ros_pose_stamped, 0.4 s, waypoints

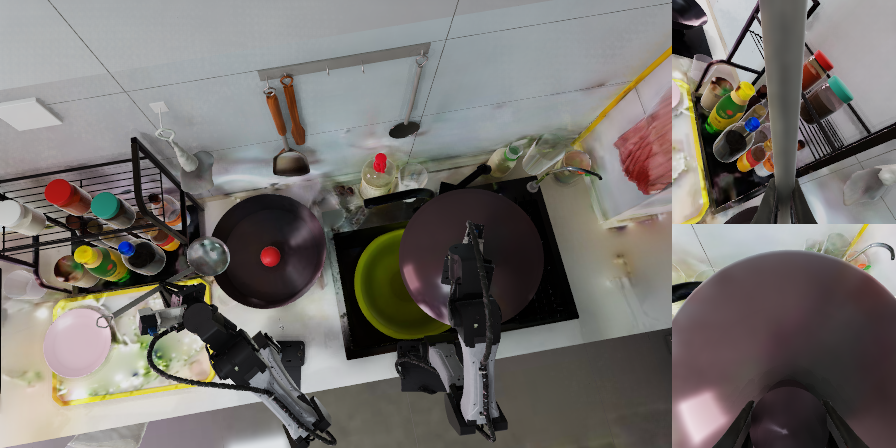R 211 -263 347, 60 -27 -75, -23 -96 17, 47. L 135 405 387, 54 80 -24, 70 -28 65, 11. Camera -4 11 1423, 26 2 -97, 0 -100 -2
right_pose: {position: {x: 0.2106, y: -0.2631, z: 0.3474}, orientation: {x: 0.933, y: -0.079, z: 0.332, w: 0.119}}
right_gripper: {position: 0.0475}
left_pose: {position: {x: 0.1355, y: 0.4054, z: 0.3866}, orientation: {x: -0.516, y: -0.594, z: -0.613, w: 0.075}}
left_gripper: {position: 0.0110}

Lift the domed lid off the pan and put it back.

right_pose: {position: {x: 0.2151, y: -0.2675, z: 0.3941}, orientation: {x: 0.890, y: -0.110, z: 0.431, w: 0.103}}
right_gripper: {position: 0.0042}
left_pose: {position: {x: 0.1357, y: 0.4052, z: 0.3861}, orientation: {x: -0.517, y: -0.593, z: -0.613, w: 0.075}}
left_gripper: {position: 0.0000}
